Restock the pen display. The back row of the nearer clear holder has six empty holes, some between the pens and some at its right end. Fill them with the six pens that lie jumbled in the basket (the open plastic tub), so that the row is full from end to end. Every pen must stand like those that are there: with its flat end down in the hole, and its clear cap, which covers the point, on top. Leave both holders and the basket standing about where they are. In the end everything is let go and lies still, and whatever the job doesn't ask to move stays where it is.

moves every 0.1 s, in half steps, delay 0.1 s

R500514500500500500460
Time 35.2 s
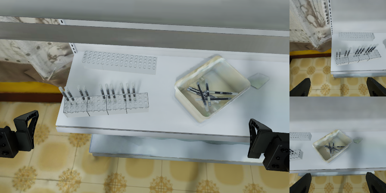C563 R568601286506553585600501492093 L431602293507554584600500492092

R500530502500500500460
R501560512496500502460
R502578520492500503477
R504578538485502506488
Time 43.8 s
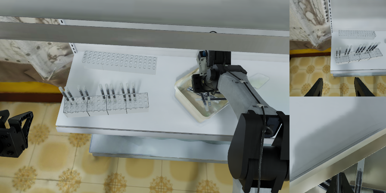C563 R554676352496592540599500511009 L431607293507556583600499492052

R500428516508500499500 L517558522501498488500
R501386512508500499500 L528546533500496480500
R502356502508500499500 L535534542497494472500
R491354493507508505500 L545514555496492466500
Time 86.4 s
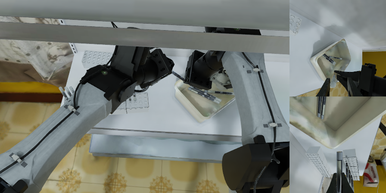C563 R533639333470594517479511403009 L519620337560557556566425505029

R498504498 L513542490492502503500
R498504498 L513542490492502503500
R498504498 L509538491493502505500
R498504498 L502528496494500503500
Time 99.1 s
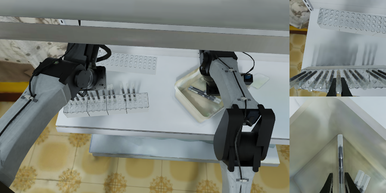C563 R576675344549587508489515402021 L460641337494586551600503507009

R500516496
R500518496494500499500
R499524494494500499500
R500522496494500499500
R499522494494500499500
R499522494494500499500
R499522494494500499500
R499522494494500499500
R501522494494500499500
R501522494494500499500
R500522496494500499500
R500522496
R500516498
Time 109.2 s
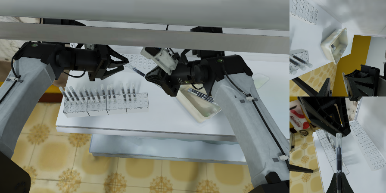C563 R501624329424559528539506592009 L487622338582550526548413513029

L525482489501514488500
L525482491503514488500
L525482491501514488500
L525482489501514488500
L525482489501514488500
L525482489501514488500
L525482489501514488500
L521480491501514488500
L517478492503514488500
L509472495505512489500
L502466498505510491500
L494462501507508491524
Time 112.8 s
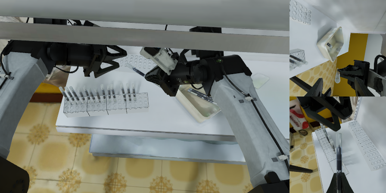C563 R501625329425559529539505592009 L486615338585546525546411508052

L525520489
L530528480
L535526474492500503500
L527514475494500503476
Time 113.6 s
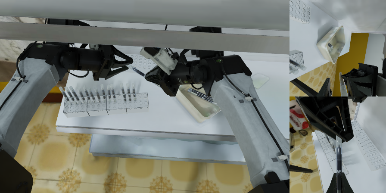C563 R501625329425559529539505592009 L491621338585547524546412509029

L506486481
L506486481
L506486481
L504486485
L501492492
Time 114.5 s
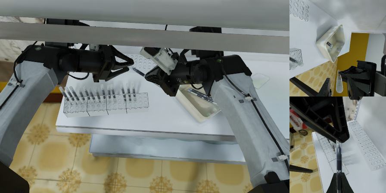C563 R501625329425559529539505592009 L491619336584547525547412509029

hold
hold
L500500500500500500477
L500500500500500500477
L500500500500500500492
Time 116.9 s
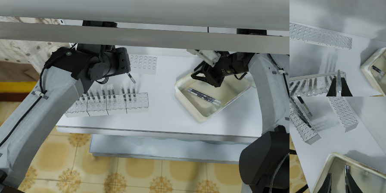C563 R545644343447580528551504586025 L481627343516576563597477503009

R621586504490496469500 L459498493508488533500
R603586500491496471500 L477516489497492525500
R568580498493496477494 L491534479484496522500
R544572497494496483494 L500544470476498521500
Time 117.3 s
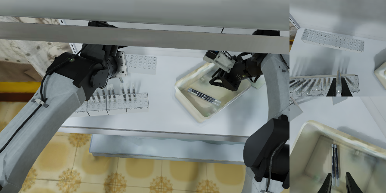C563 R560656344456587523552503586023 L478627340503577563599491507009

R524556497496496486500 L506538481480498516500
R513556490491498491500 L507530495487496512500
R511550487489498493500 L503520506493496509500
R510542485491500495500 L499514510497496506500
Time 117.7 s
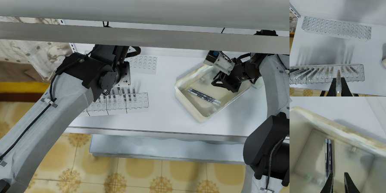C563 R562660345459588524551500586020 L479632335498583555600498506009

R513534486493500495500 L498508514498496504500
R512528484493500495500 L498508514498496504500
R513522486493498495500 L498508514498496504500
R511522487493498495500 L497510512498496504500
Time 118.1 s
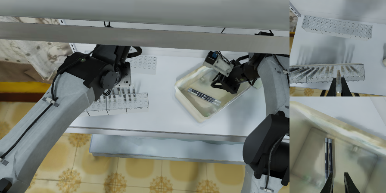C563 R562662345459588524551501586020 L479632336498583555600498506009

R509518489495498495500 L497510508
R505516489494500497500 L497506506
R503510494 L498500504
R502502498
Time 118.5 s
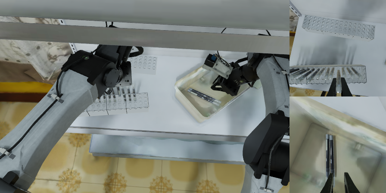C563 R563664344461590521550501586020 L479633337496584555600500507009

hold
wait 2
R494506501 L500504500498504502500
R490510503500498500500 L500508500498506504500
R478518505 L500516502497506506500
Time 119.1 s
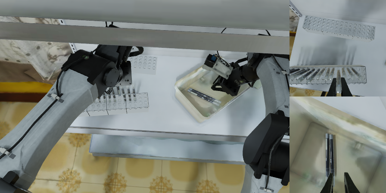C563 R563664343461590521550502586020 L479633337495584555600500508009

R471524507500496500500 L500522502495506507500
R459532509 L502532504493504505500
R451536512500496500500 L503536506493504505500
R457536509 L503534506495504505500
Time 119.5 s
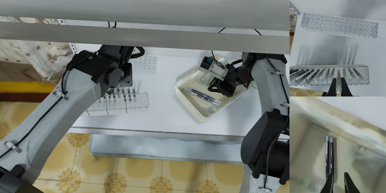C563 R559668345461590521548500588020 L479637338494585552600503506009

R466534506496500500500 L505538505495504505500
R477526507 L502538504495504505500
R483522508 L502536502495504505500
R485516508 L502518500
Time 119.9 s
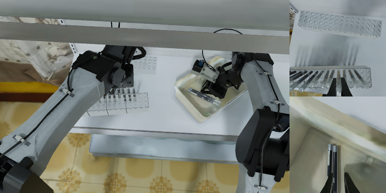C563 R555673345461590519547502588020 L479641339493586551600505506009

R487512506 L502510500
R488508503 L502508500
R488506503 L502508500
R490506503 L502508500
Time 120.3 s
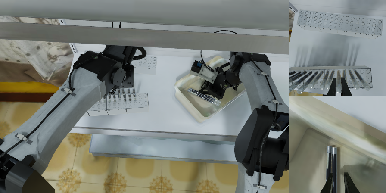C563 R555674345461590519547501588020 L479641339493586551600505506009

R490504503 L502508500
R490504503 L502508500
R490504503 L502508500
R494502503 L500510498
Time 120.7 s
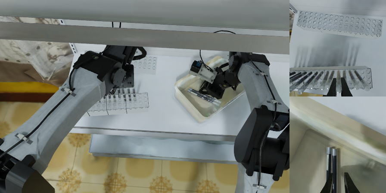C563 R554675346461590519547502588020 L479641339493586551600505505009

L500508498
L500510496
L500508496
L500506496
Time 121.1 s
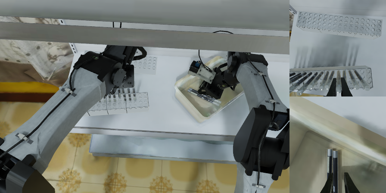C563 R553675346461590519548502588020 L479641339493586551600505505009

L500504496
L500504496
hold
hold
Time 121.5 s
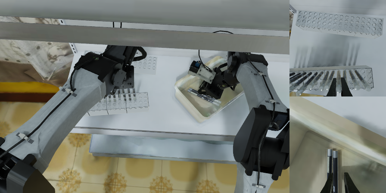C563 R553675346461590519548502588020 L479642339493586551600505505009

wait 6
R500500500
R500504500
R500510498498500500500
R499514492
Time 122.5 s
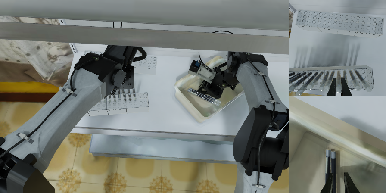C563 R554675347461590520548501588020 L479642339493586551600506505009

R499516492
R497514492
R493514495
R489514493494500501500
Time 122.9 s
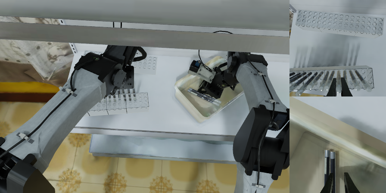C563 R554675347461590520548501588020 L479642339493586551600506505009

R485514496494500501500
R482512498494500501500
R480514500494500501500
R480516498494500501500
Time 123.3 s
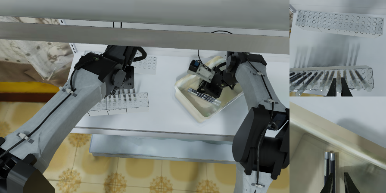C563 R552675348461590521548501588020 L479642339493586551600506505009

R485518496492500501500
R487522493492500501500
R489524493492500501500
R489524491492500501500
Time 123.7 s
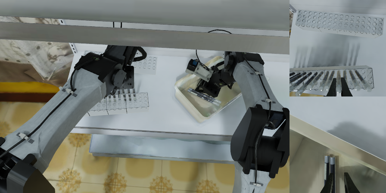C563 R552675348461590520548501588020 L479642339493586551600506504009

R489526491492500499500
R487526491492498501500
R489526491492498501500
R489526491492498499500
R489526489492498499500
R491526489492500499500
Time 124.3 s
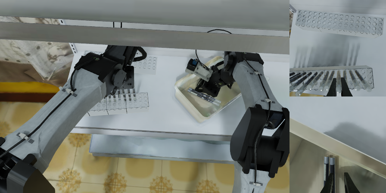C563 R551675348461590520548501588020 L479642339493586551600506504009

R491526489492500501500
R491526489492500501500
R491526489492498501500
R491526489492498499500
R491524489492498499500
R491524489492498501500
R493524489492498501500
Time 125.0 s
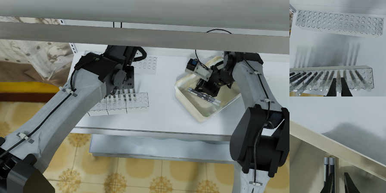C563 R551675349461590520548501588020 L479642339493586551600506504009

R493526489492500499500
R495522489492500499506 L500504500498498498500
R496518486492500501506 L500508500
R511490489498498498500 L500514502496498498500
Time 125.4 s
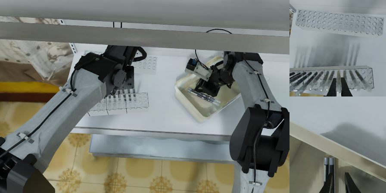C563 R551675349461590520548501588024 L479642338493586550600506505009

R527462491502500498500 L500520504
R542444483 L500520504
R554424484508500497500 L500520504
R557418487512500499500 L500514504498498500507
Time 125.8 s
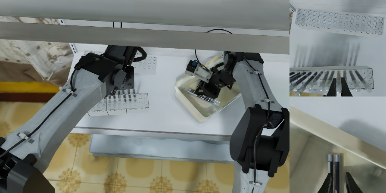C563 R552675344460591514548508588025 L479642338493586550600505505009

R551414490516500498500 L500508504498498500507
R534414502520498498500 L498484502504498498505
R519416506520496498500 L498458500509498495500
R513424507518498498500 L498442500513498492500
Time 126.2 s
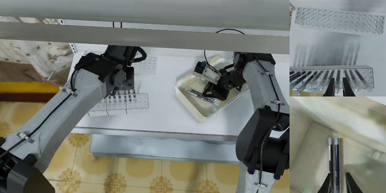C563 R557673342461591513548508587025 L479642338493587549600505505015

R513430507516498498500 L496428498517498492500
R513430509516500498500 L496440500515498492500
R513430509518500498500 L496460502509498495500
R514434513518500498500 L498480504506498497500
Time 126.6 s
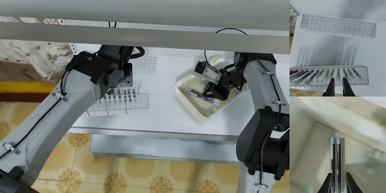C563 R558671342461591514547507588025 L479635337496584554600502505015

R511450507512500499500 L498488504
R504478504 L498488504
L498488504
R498506498 L498488504
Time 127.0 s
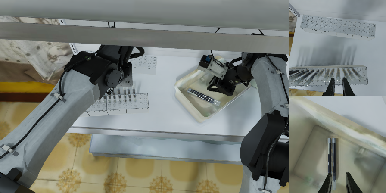C563 R559664343462590520548500588025 L479635337496584554600502505015

R498504498 L498488504
R498504498 L498488504
R498504498 L498488504
R498504500 L498490504
R498504500 L498492504
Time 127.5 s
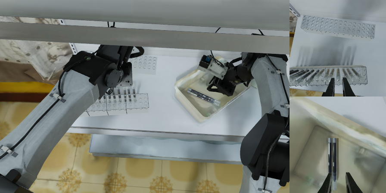C563 R559664343462590520547501588025 L479634337496584555600501506015

R498504500 L498494504
R498504500 L498496504
R500504500 L498496504
R500504500 L498496502
R500504500 L498498502
R500504500 L498496502
R500504500 L498498502
R500504500
R500504500
R500504500
R500504500
hold
hold
R500504500
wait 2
R500504500
R500504500
R500504500
R492512503500500502494
R485520506500500504495
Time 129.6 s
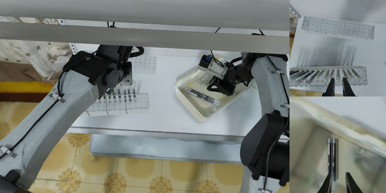C563 R559664343462590520547501588023 L479634337496583555600501506015

R469538508501500508500
R459556507499500510500
R453562497495500511500
R451556496493500511500
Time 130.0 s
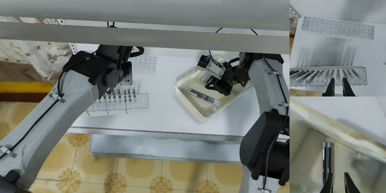C563 R557667347460588525547497588021 L479634337496583555600501506015

R461544493493502507500
R471538491493504505500
R477532489491504505500
R480528488490502503500
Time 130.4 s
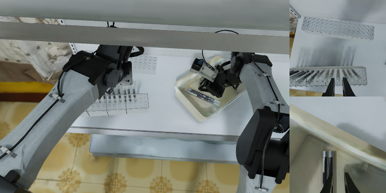C563 R553672348458587525547498588021 L479634337496583556600501506015

R483524490492502503500
R485520490494502503500
R485516490494502503500
R486516487494502503500
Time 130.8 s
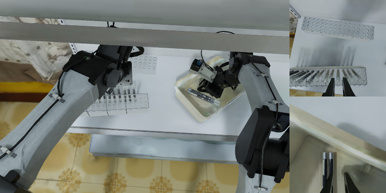C563 R553674348457587524547498588021 L479634337496583556600501506015

R487514489494500503500
R489508491
R492504497
R496504496
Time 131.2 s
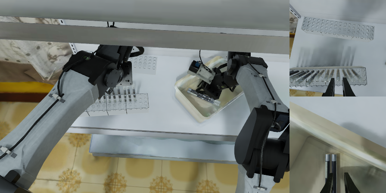C563 R551675347457587523547501588021 L479634337496583556600501506015

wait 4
R500502500
R500506498498500500500
R500510498
R500516496496500500500
R500516496
R500516498
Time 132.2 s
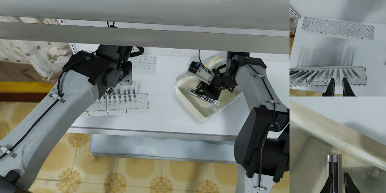C563 R551676346456587522548502588021 L479634337496583556600501506015

R496510500
R492508503
R487504506
R485504510
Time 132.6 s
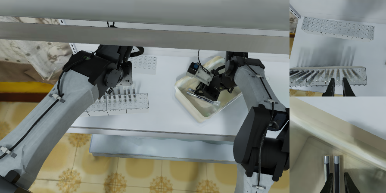C563 R550677346456587520547503588021 L479634337496583556600501506015

R487504512
R491502513
R493504513
R495506513500500498500
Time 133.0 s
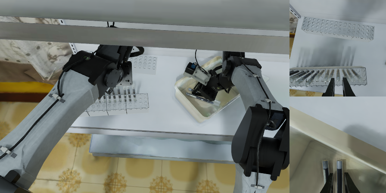C563 R548678346456587520548504588021 L479634337496583556600501506015

R495508511
R497510510
R499510506
R499510506
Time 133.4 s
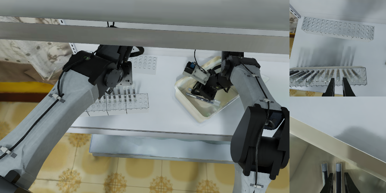C563 R548678347455587520548504588021 L479634337496583556600501506015

R499510506
R499510506
R499510506
R500510504
R502510502
R504510500
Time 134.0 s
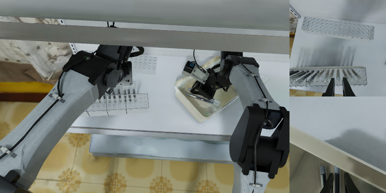C563 R547678348455587521547503588021 L479633337496583556600501506015

R504510498
R504510498
R504510498
R504510498
R504510496
R504510496
R507506495496502498505
R509504495498502498505
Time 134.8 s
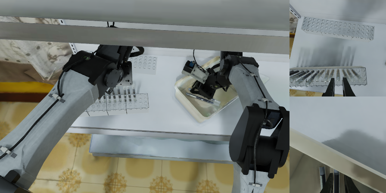C563 R547678348455587521547504588022 L479633337496583556600501506015

R526476497502502498500
R540448499508502497500
R555428491509502495500
R567410488512500497500
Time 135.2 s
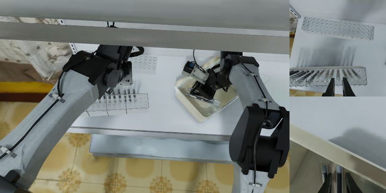C563 R547677346455588518547506588025 L479633337496583556600501506015

R565406488516500496500
R556400495520498496500
R532404502522496497500
R517406510524496497500
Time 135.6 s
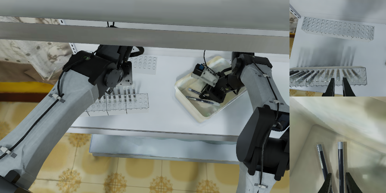C563 R555676341456589514549511587025 L479633337496583556600501506015

R514412516526498497500
R514414514524498499500
R513418511522498499500
R511422511520498500500
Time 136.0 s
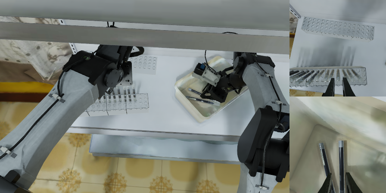C563 R556674341456589515548509587025 L479633337496583556600501506015

R511430509518498500500
R505446507514500500500
R500468504508500501500
R496486500
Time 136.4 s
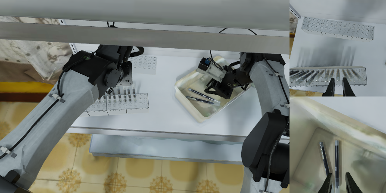C563 R557665343458588522548501588025 L479633337496583556600501506015

R496500498
R498504498
R498504498
hold
